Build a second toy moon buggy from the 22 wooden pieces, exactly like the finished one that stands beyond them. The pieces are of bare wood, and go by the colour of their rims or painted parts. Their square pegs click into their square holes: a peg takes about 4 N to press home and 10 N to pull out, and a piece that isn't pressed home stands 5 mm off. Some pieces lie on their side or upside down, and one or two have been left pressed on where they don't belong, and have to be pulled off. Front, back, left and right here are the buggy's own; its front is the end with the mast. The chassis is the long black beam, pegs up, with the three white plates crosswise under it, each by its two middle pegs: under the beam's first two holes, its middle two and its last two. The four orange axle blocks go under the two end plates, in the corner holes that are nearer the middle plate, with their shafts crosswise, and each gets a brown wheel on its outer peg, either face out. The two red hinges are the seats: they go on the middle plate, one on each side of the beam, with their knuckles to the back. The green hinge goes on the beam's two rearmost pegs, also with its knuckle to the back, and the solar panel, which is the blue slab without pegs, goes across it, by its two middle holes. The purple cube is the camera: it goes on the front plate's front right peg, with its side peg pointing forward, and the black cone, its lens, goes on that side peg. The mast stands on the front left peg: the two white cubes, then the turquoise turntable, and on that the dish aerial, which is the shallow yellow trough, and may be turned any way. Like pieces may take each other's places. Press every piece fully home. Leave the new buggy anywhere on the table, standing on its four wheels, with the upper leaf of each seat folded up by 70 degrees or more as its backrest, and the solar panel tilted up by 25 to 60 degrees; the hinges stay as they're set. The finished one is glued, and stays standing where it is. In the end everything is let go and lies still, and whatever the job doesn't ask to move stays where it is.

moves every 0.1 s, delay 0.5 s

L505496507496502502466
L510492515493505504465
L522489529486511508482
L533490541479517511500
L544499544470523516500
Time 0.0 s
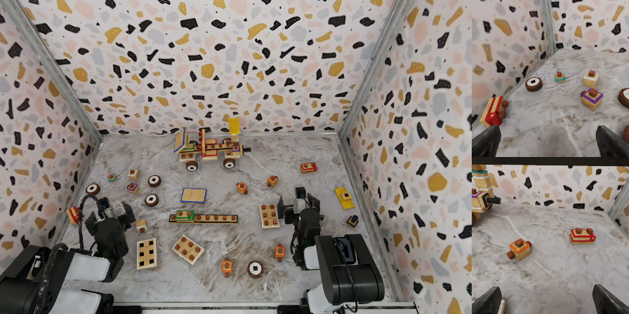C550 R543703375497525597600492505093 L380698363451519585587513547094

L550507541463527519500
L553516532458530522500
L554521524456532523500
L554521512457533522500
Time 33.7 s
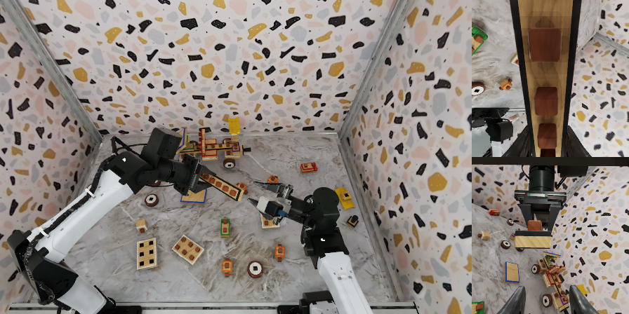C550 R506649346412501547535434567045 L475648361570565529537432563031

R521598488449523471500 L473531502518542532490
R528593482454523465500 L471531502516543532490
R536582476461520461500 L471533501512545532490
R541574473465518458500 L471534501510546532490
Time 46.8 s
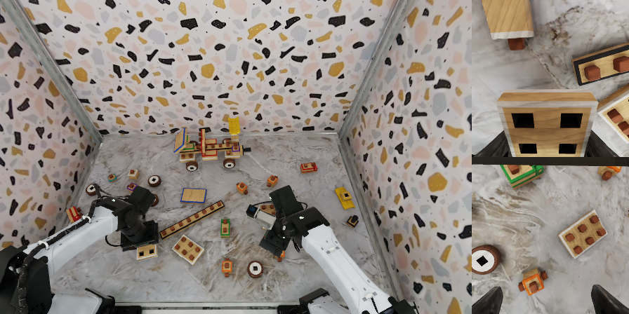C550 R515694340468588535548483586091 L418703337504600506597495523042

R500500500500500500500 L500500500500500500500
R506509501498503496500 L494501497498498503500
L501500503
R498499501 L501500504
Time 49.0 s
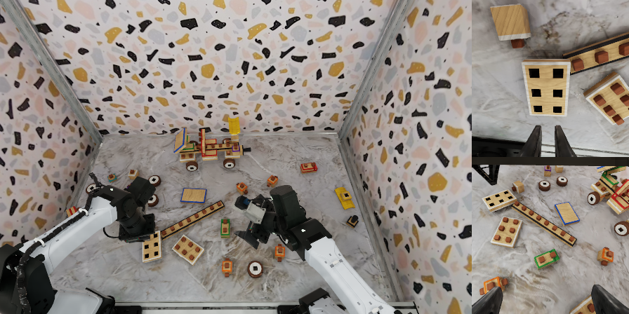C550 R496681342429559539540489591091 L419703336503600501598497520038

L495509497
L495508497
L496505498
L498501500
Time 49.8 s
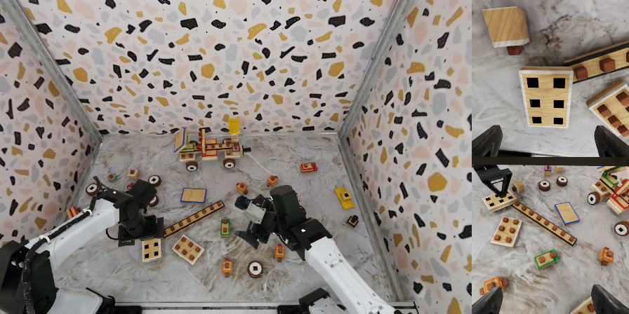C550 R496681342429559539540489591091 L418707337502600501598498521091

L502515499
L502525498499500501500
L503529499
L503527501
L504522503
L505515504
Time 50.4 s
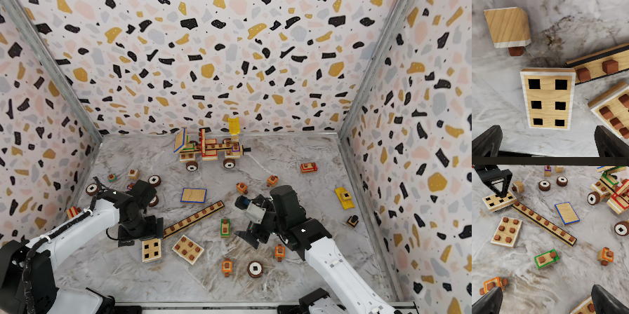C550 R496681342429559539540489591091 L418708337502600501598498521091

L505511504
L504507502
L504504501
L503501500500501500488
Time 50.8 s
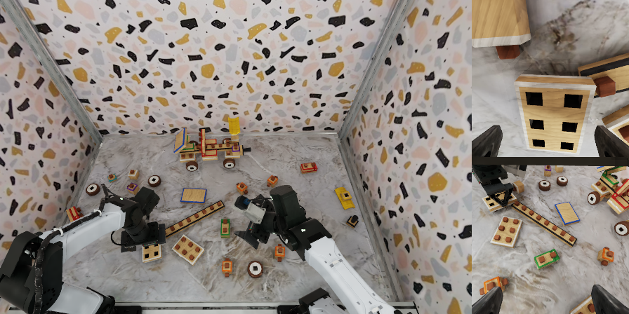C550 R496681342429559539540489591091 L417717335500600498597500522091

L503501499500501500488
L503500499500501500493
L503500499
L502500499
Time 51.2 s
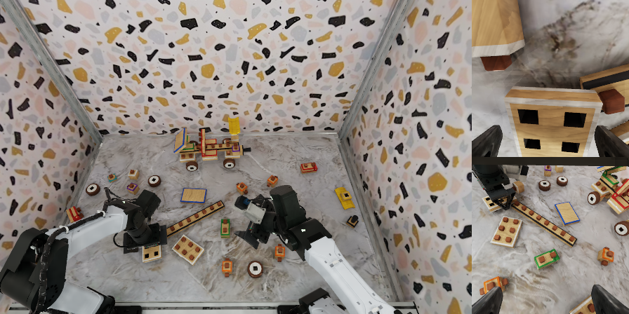C550 R496681342429559539540489591091 L417720336501600501597499523091

hold
L500500499500500500492
L500500499500500500492
L500500499500500500495
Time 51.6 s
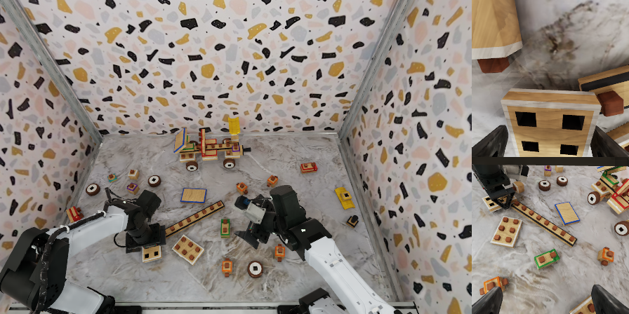C550 R496681342429559539540489591091 L418720336501600501598499522079

hold
hold
hold
L500499500500500500460
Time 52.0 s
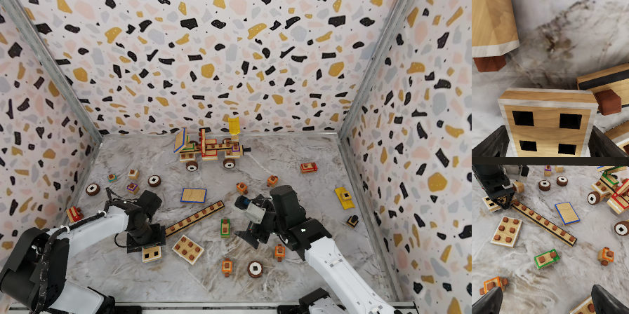C550 R496681342429559539540489591091 L418720336501600501598499522072

L500499501500500500460
L500499500500500500460
L500499501500500500460
L500499500500500500460
hold
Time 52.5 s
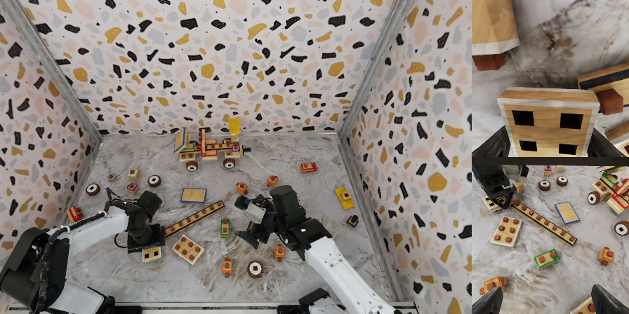C550 R496681342429559539540489591091 L418720336501600500598499522064

hold
hold
hold
R498491497498499503500 L500488501
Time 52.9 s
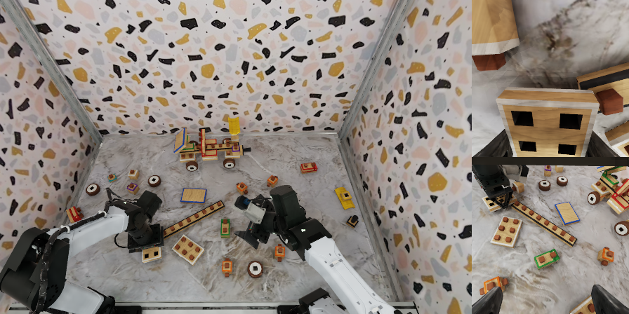C550 R496681342429559539540489591091 L418720336501600500598499522064

R496482493497498506500 L500477501
R491463486494496513500 L500453501503500499490
R487444481493494520500 L500433501506500497490
R487423472492492526500 L496417490508500496490
R488415462491490529500 L491412478507500496490
R491419455489488528500 L506424484513503488490
R494428451487486525500 L523437496519505479490
R495455460488488519500 L545455517525509470490
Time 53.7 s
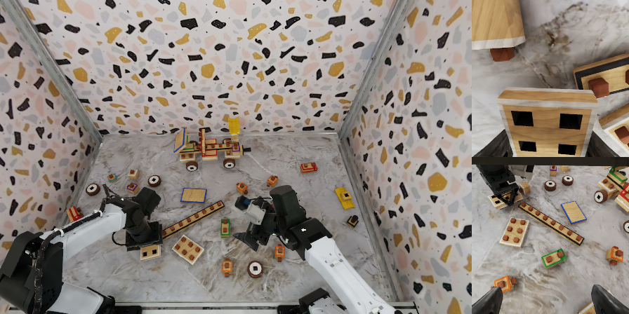C550 R494677339424557533539498592091 L419710337502600503598497522064

R495478469490490514500 L563463535529512464490
R493494481494494508500 L575464546533517460490
R491501490497496505500 L581461549536519459490
R491499496500497504500 L580449542539523457490
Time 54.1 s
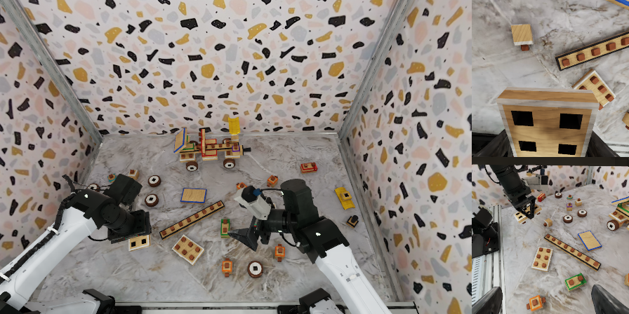C550 R491655329409536522529515595091 L419684334512597521597484519064

R493495499502499503500 L579436535543525456490
R495493500503500503500 L572425519546528456490
R497493501503500502500 L566418505548530457490
R499495502503501501500 L557415487550533459490
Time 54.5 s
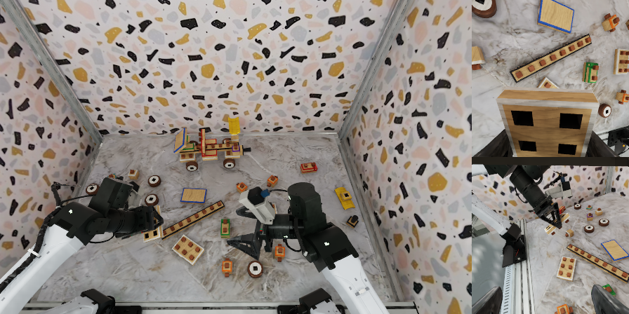C550 R490652322405529513521527594091 L434679341543582538588452502064

R499495502503501501500 L549412473551534460490
R499495502503501501500 L540415457553536463490
R499496502503501501500 L532419446554536465490
R500497501 L526431443552533469490
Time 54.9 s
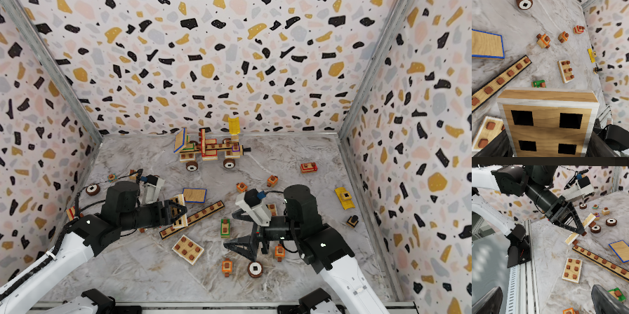C550 R488652321404527511518528594091 L454673346576548544563430468064

R500498501 L522440443549529472490
L520450455541522476490
L519457467535516480490
L514466481527509484490
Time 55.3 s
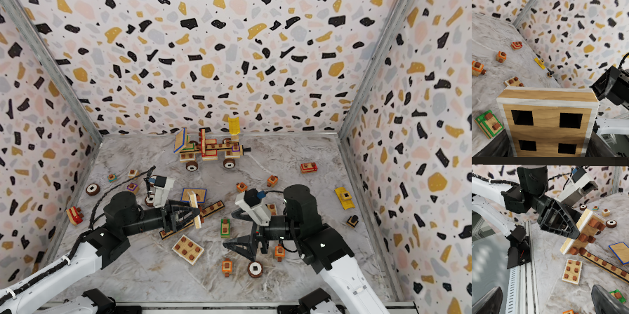C550 R487651321404526511518527595091 L466660339596508528526433430064

L511469489522505487490
L505467493519502488490
L501467494517501489490
L498471495515501491490
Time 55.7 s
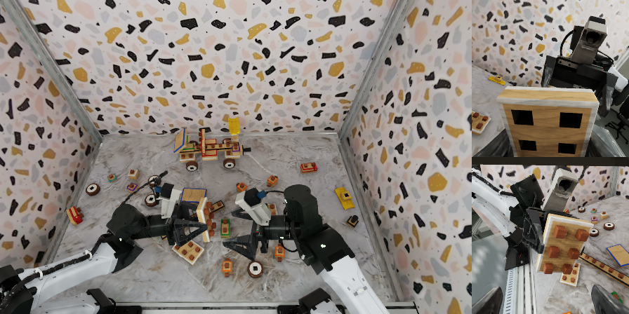C550 R487651322404526512519525595091 L476653327599486502495453412064

L498474496513501492490
L498475496513501492490
L498476495512501492490
L498480496511501493490
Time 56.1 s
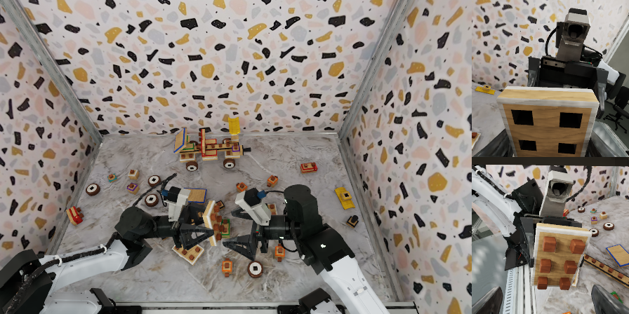C550 R487651322404526512519525595091 L479652325598482497490460409064

L498486496508500495490
L498492497505500497490
L499496498
L499498499
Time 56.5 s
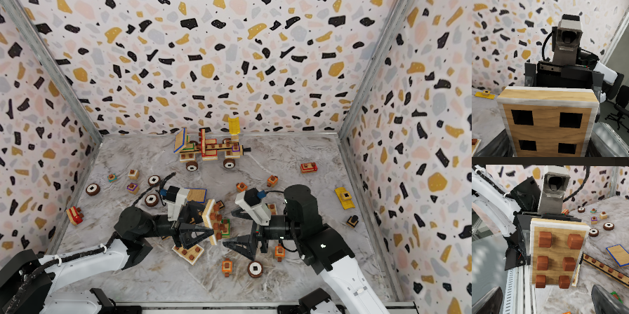C550 R487651322404526512519525595091 L479649325598480496489465407064

hold
hold
hold
R498500500
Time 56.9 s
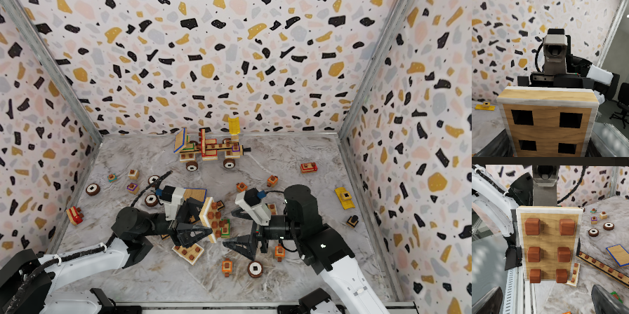C550 R487651322404526512519525595091 L479646324597476494487472405064

R495500501
R490501502
R487502505
R485503507
R486504509
R487503509
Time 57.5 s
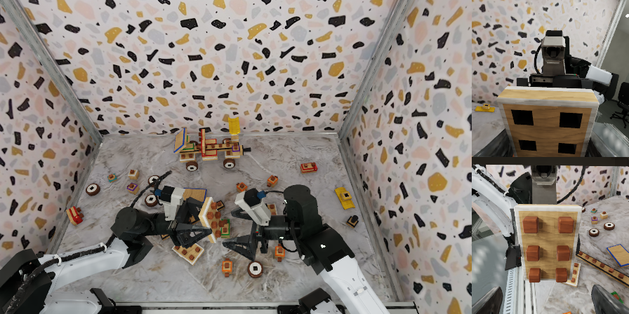C550 R487651321404526511518525595091 L479646324597475494487472405063

R489503509
R490502508
R492501507
R494500507
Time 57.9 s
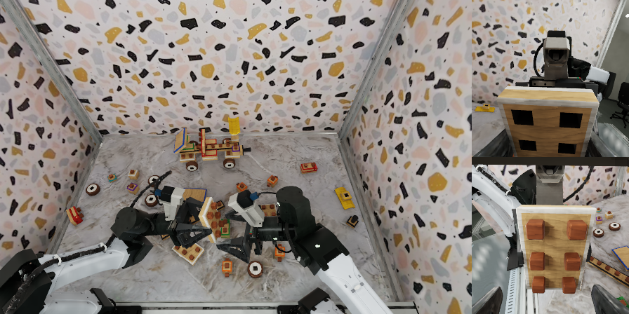C550 R483652320404526509517526595091 L478646324597475494487473405063

R495499507
R496500506
R497500505
R498500504501501501488
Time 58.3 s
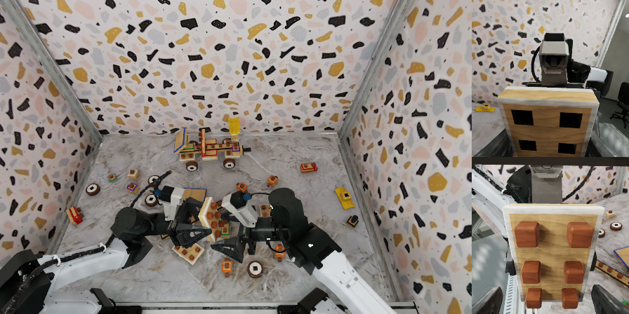C550 R480654321404527510517526595091 L478646324597476494487472405063

R499499504501501501488
R499499504501501501494
R499498504
R499499503
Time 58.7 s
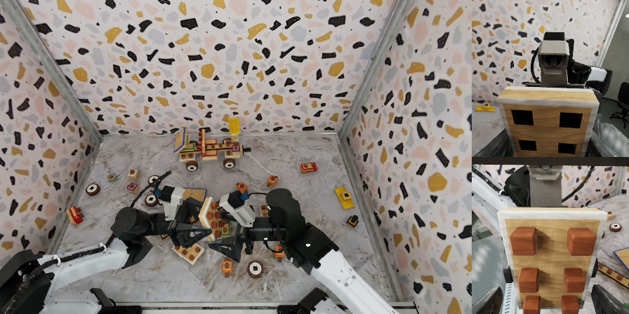C550 R479654322404526511518526595091 L478646324597476494487472405063

R500500503
R500500502500500500492
R500500501499500500492
R500500500499500500495
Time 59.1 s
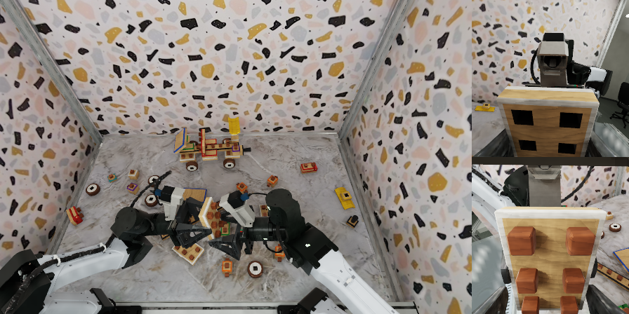C550 R478654322404526511518526595080 L478646324597476494487472405063

hold
hold
hold
R500499499500500500460
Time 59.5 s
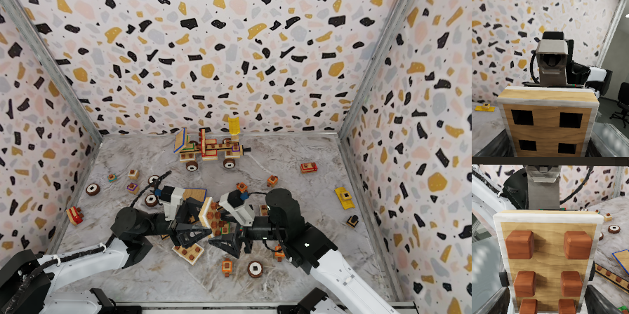C550 R478654322404526512518526595072 L478646324597476494487472405063

R500499499500500500460
R500499500501500500460
R501499500501500500460
R501499500501500500460
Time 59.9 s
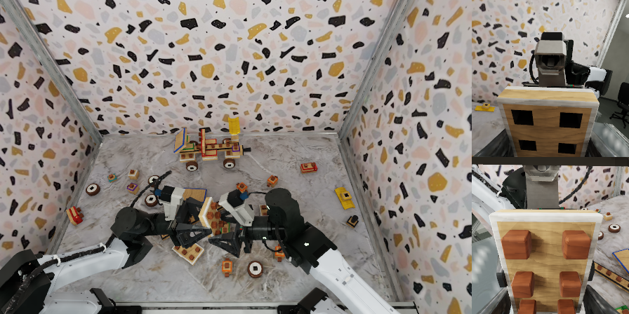C550 R478654323404526512518526595072 L478646324597476494487472405063

hold
hold
hold
hold
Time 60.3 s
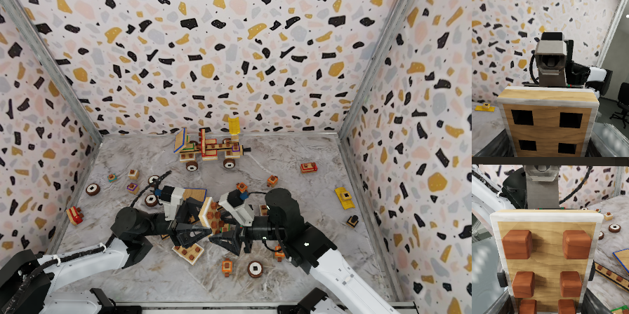C550 R478654322404526511518526595063 L478646324597476494487472405063

L500500500500500500515
L500500500500500500515
L500500500500500500513
hold
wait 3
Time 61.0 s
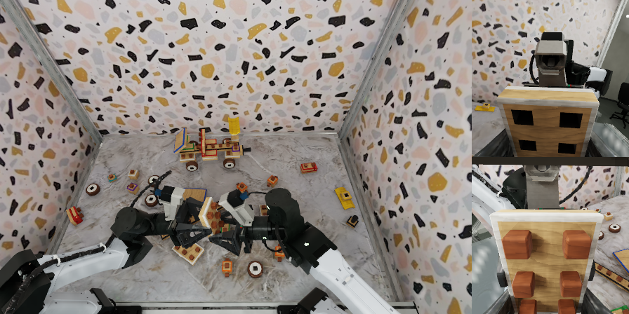C550 R478654322404526511518526595063 L478646324597476494487472405076

hold
L494502501
L488503501
L481505500
L475509499
R508495499 L472506496
R517490499 L471501493500503500500
R516485503493503496490 L464484485500504500500
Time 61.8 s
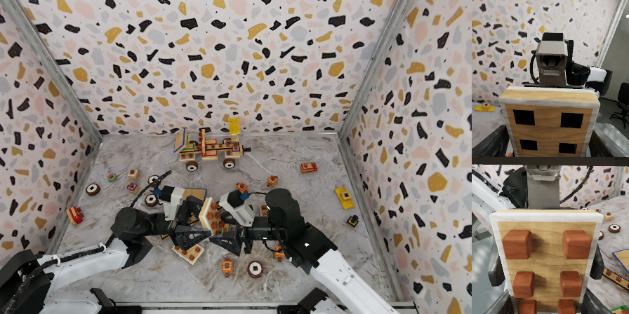C550 R478654322404526511518526595063 L478645325597475495487472405077

R510480506486505493490 L457472478499505500500
R503496512475511486490 L473454491485501503500
R501520519465517480490 L495448508469497506500
R505544522458524473490 L519458526454492513500
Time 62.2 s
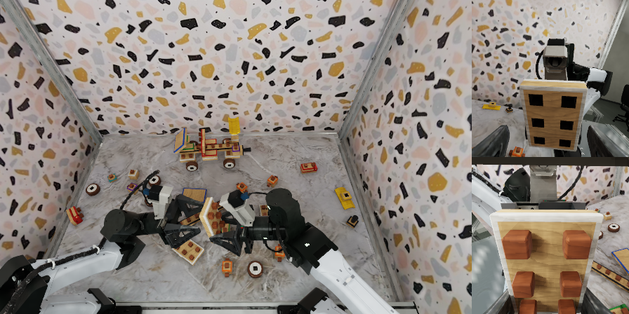C550 R480654323405527513520526594063 L469645326597474497490472405077

R509552521457528469490 L530478540445486519500
R516552516460530467490 L530515538441480529500
R521550512463531465490 L526537532442476538500
R527550508467532462490 L510554512450474548500
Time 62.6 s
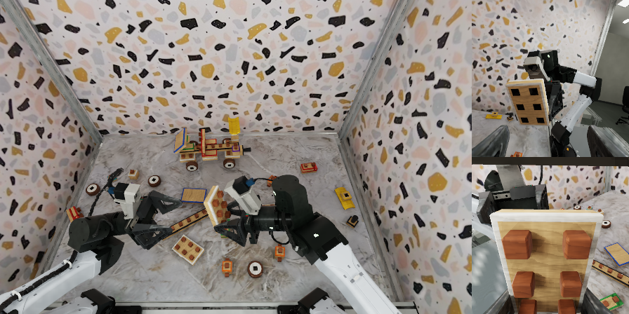C550 R482647328408536517531537588063 L458627321595470497489474404077

R531550505469532460490 L493562494458475555500
R536554503474531456490 L473570480468478560500
R540556502477531454490 L458575471475481563500
R538569501482526457490 L451573472482486560500
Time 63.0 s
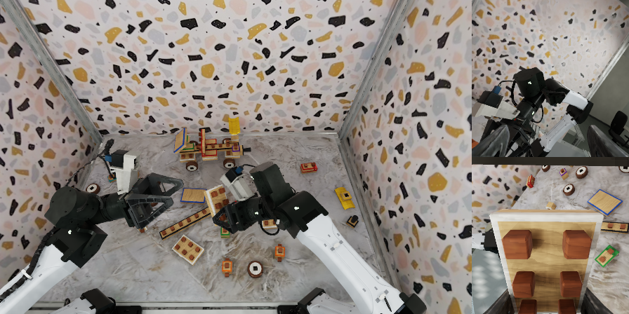C550 R484660334429568517564552557063 L465612326597483515502439421077

R536579501487523461490 L449567476488490555500
R529584497493515473490 L460557488493493544500
R522587495496510483490 L474545496496496534500
R514574496500505492490 L490532502499498522500
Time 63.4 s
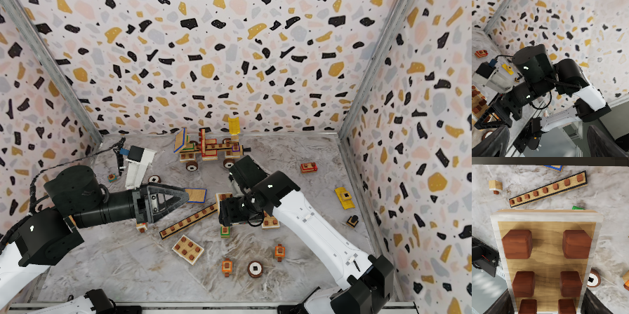C550 R489675337465593510592532523063 L465616321591527531540427445077

R508561499502503496490 L502520506500499513500
R503545501503502498490 L504512505501500507500
R503535501502502498490 L503508504500501504500
R503523500501501497490 L502506502500501503500
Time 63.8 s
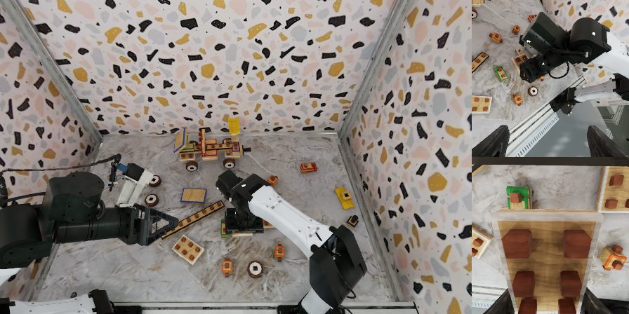C550 R498700336495600500600505505063 L455629315569563534571446455077

R505516497499501496490 L503506501500502503500
R507514495498501495490 L503506500500502503500
R509515492497501495490 L503506501499501503500
R510517491496501494490 L503506501499501503500
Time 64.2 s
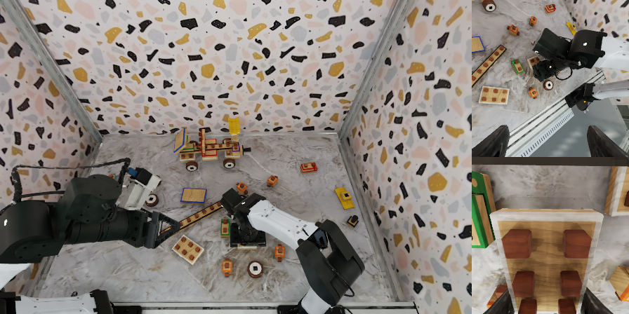C550 R499715335495600503600505503063 L455632317563569536576453456077

R510517490496501494490 L502505500
R510517491496501494490 L500502499
R510517490496501494490 L499501498
R511517490496501493490 L499500498
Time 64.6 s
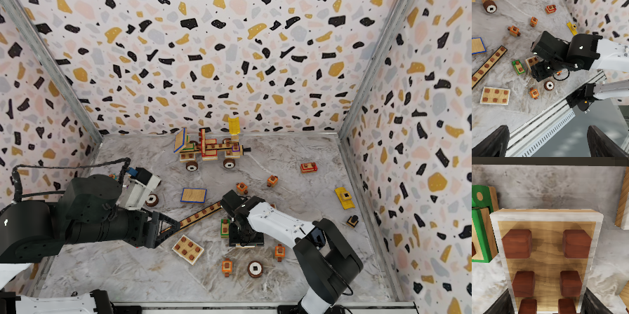C550 R498717337493600506600507503063 L455633317563569536576454455077

R511517490496501493490
R511515490496501494490
R511513490496501494490
R511512490496501494490
